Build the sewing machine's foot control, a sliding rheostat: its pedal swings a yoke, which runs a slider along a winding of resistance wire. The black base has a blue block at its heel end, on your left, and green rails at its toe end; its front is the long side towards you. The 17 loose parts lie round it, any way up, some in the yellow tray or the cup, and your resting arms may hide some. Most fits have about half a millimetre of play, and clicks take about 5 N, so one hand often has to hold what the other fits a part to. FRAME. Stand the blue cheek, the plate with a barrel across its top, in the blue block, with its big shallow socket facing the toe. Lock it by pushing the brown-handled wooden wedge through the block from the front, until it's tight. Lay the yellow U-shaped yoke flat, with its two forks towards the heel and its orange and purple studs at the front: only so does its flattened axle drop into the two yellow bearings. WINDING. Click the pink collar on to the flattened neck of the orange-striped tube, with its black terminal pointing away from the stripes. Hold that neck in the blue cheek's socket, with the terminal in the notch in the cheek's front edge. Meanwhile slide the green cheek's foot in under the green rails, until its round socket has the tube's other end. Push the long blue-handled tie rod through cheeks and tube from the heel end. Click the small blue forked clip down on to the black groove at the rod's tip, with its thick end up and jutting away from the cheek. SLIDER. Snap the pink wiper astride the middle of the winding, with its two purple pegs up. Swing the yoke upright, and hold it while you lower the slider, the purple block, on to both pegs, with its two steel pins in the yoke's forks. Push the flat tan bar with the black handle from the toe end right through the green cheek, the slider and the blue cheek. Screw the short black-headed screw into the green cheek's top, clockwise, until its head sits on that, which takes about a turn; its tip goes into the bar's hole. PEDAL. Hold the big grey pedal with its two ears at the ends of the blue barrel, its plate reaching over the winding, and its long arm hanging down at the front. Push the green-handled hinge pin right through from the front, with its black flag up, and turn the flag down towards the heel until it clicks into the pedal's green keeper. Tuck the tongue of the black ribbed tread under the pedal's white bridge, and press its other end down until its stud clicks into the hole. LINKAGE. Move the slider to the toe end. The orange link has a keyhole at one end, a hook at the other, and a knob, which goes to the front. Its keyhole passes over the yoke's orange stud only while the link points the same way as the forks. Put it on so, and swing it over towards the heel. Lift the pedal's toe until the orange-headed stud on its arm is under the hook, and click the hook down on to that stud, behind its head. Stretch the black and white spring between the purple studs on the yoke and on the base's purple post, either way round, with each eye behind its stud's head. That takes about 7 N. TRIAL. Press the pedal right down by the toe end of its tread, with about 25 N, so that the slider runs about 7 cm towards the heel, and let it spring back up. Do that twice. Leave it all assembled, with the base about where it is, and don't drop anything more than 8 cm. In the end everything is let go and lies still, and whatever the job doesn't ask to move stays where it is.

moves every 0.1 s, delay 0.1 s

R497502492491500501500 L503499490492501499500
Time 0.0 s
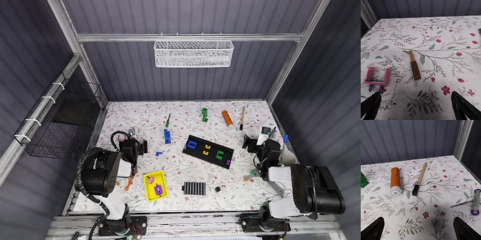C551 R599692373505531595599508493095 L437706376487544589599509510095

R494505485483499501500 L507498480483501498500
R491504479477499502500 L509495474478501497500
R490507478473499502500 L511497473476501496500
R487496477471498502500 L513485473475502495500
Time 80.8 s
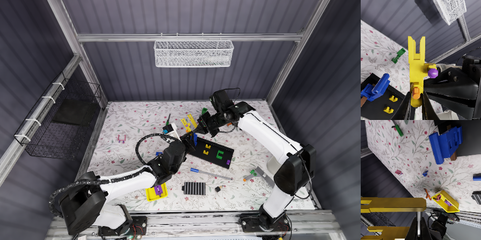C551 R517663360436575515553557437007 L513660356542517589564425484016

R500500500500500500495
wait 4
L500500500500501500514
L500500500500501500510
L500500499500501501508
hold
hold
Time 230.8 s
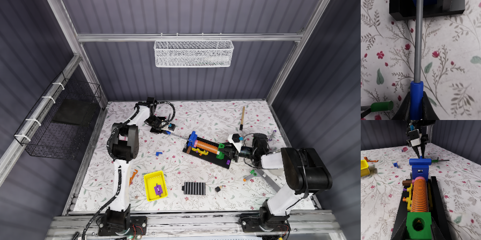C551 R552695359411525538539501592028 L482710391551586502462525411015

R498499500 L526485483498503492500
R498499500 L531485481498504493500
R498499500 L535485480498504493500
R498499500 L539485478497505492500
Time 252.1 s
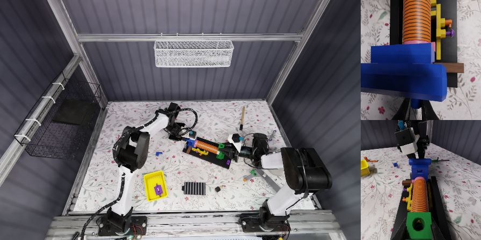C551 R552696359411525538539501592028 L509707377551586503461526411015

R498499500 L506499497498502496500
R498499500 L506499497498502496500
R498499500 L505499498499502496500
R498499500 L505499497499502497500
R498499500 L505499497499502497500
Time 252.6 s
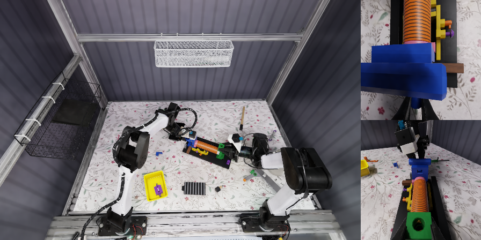C551 R552696359411525538539501592028 L509707377552585502462526411015

R498499500 L505499497
R498499500 L504499498
R498499500 L503499499
L502499499
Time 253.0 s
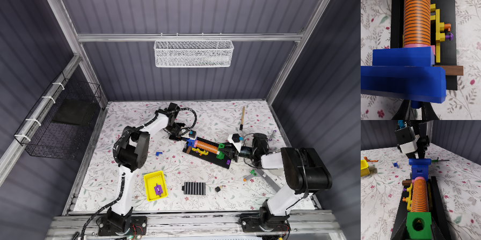C551 R552696359411525538539501592028 L509707377554584501461526411015

R498499500
R498499500
R498499500 L504499499
R498499500 L507499498
R498499500 L509499497
R498499500 L511499495
R498499500 L513499494
R498499500 L514499493
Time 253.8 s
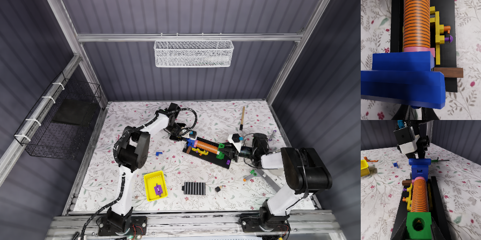C551 R552696359411525538539501592028 L511707376555584500461526412015

R498499500 L510499495
R498499500 L506499497
R498499500 L506499497
R498499500 L506499496
R498499500 L506499497
R498499500 L506499497
R498499500 L506499497
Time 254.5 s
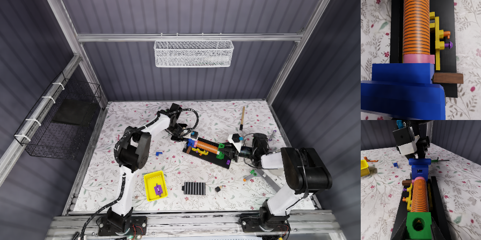C551 R552696359411525538539501592028 L512707376555584500461526412015

R498499500 L506499497
R498499500 L506499497
R498499500 L506499497
R498499500 L506499497
L506499497
R498499500 L506499497
R498499500 L506499497
R498499500 L506499497
R498499500 L506499497
R498499500 L504499497500501500490
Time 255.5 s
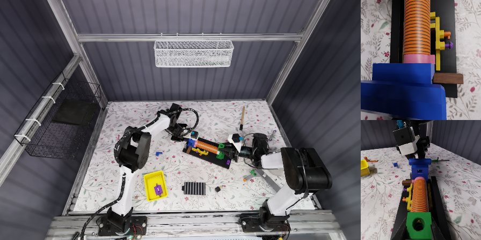C551 R552696359411525538539501592028 L512707376555584500461525411015

L502498498499501498490
R498499500 L502498498499501498514
R498499500 L502498497499501498510
L501498498499501499507
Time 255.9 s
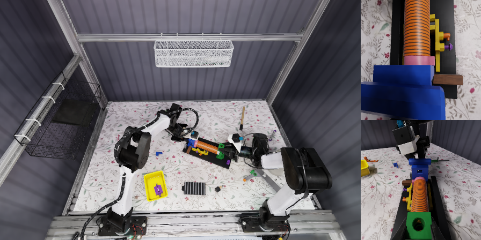C551 R552696359411525538539501592028 L514706375557582498461525411021

R498499500 L493502505502499503500
R498499500 L493503505502499503500
R498499500 L493502505502499503500
R498499500 L482493502500499505500
R498499500 L472484500499499506500
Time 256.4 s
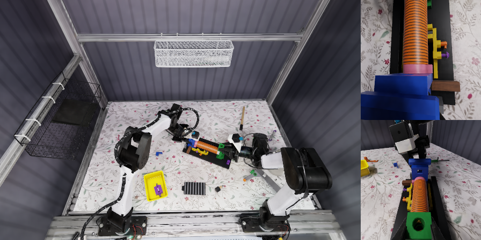C551 R552696359411525538539501592028 L515705374559581497460525412024

R500500500500500500490 L461479499499494512500
R502500500 L452477500500489519500
R502500500500501500518 L448484501502485526500
R501500500500501500518 L444495503503482531500
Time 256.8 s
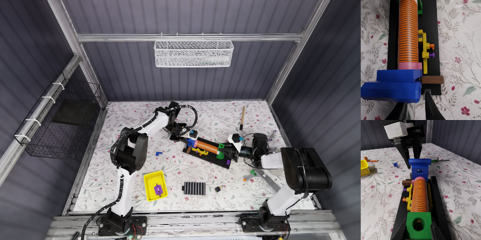C551 R552696359411525538539501592028 L511698370556582493459521411024

R512499490499499500516 L441505503503479535500
R527499482498498500500 L439511501503478538500
R531495479505498496500 L437513499504477539500
R529489480513498492500 L434512499506477539500
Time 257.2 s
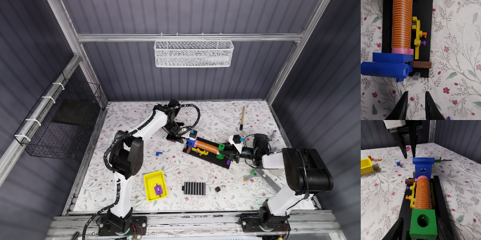C551 R554695357410526536537500593045 L504694366540592499465514407024

R515489480518496490500 L433510500508477539508
R507491481519496488500 L432507502511477538508
R504494482519496488500 L433507504514477538505
R504497482519497487500 L434507505516477537500
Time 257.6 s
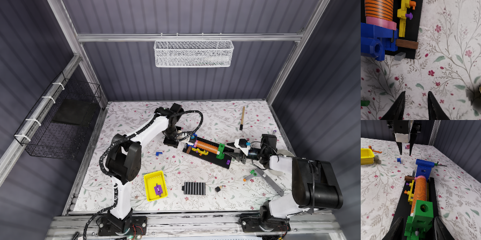C551 R558689354411526538532477592045 L495696361516599505475509404032

R504502482517498487500 L438517503514480535500
R504505482515498487500 L442526502513483532500
R504507485511499489500 L448526505512486527500
R504507484511499488500 L457515512512489521500
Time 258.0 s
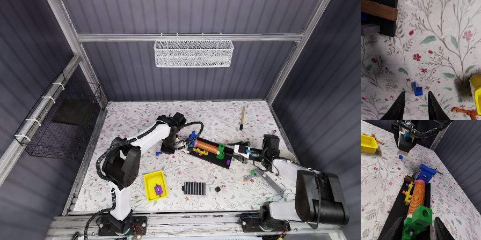C551 R558685351412527539524453585045 L485702355492599509483507402032

R504507483513499487500 L466502520513491516500
R503506481514498486500 L470496522513492514500
R503506481515498485500 L471496520511492513500
R502507481514498483500 L470496517510493513500
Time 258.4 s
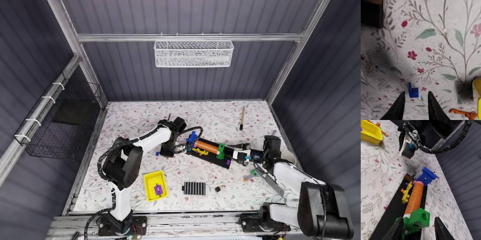C551 R557683347413529540514436575045 L483705354487599511485509402032

R501508481513498482500 L470496517509493513500
R500509481512498481500 L473496515508494512500
R499510481511499480500 L476497513507496511500
R498510482510500478500 L480497510506497510500
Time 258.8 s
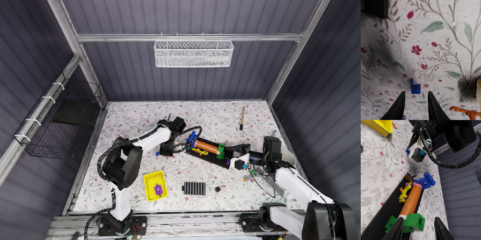C551 R554680342416534541498421561045 L481705356483598514488512401032

R497509483509501477500 L485498507505499508500
R495508485508503475500 L490498505504500506500
R493505488509505474500 L493498504502500504500
R489500490511507474500 L497498503
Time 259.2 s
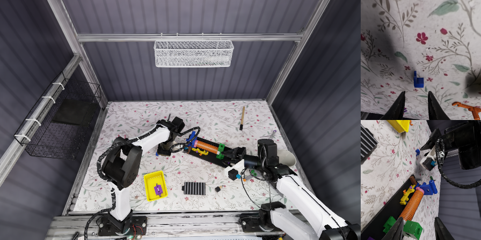C551 R547679335420544541478415548045 L477705358477596517489515402032

R489498492513509475500 L499498502
R488496494516510478500
R489493497518512481500
R499495505514513486500
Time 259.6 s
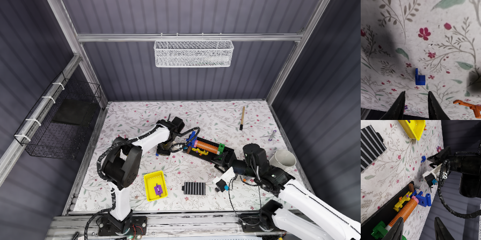C551 R535676327427553543457415531045 L476705358475595518489516402032

R498491507515514489500
R496488507517513491500
R492488503517511493500
R494489503514509496500
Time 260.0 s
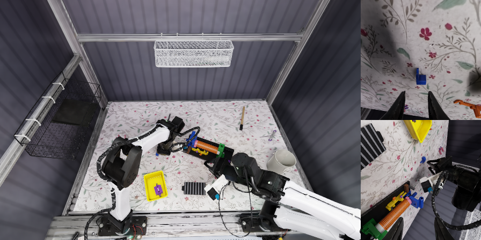C551 R528674322433554550447417518045 L476704359476595519489516402032

R498489507512509499500
R498490506509507500500 L500502499
R497490504508506501500
R498492505507505501500
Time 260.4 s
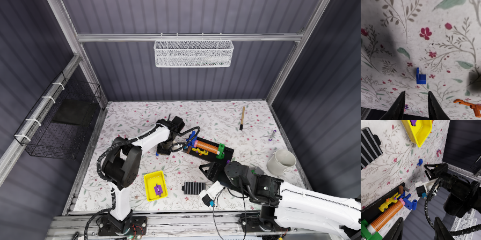C551 R523673319434552554444418510045 L476704359475595518489516402032

R500491506506505501500
R501492507505505501500
R501492506505505501500
R500492506505504501500
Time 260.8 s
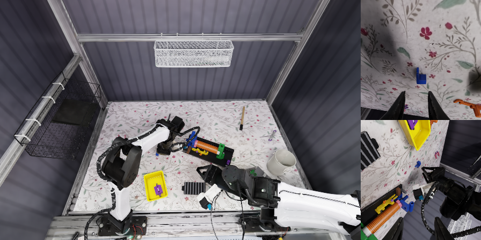C551 R521673317434551555443418506045 L476704359475595518489516402032

R500492506505504501500
R503492508504505501500
R505492510504505501500
R506493511504506501500
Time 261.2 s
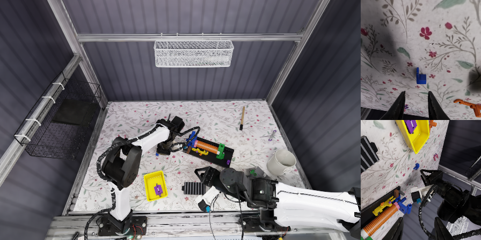C551 R519673315433550555442418504045 L476704359475595518489516402032

R507494511503506501500
R507494511503506501500
R507494511503506502500
R506494509502505502500
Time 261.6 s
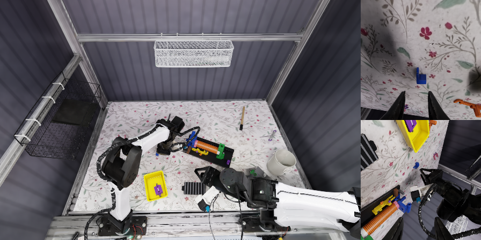C551 R519672315434550556442419504045 L476704359475595518489516402032

R504495506502503502500
R503497504
R502499502
R501502501
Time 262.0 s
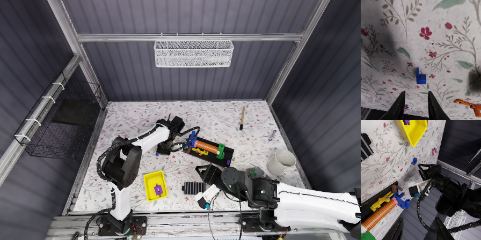C551 R520670317434547559444417504045 L476704359475595518489516402032

R501503500
R500503499
R500503499
R500503499
R500503499
R500503499
R500503499
R500503499
R500503499 L499509503502501500500
R500503499 L497516507
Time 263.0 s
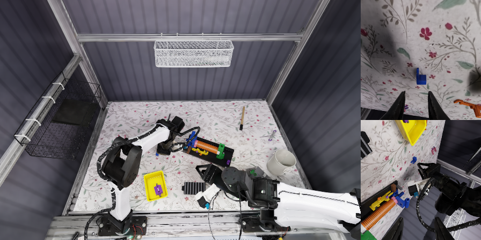C551 R520670318435547560444417504045 L476704359476595518489516402032

R500502499 L496518507
L496517506
L497514504
L497512502
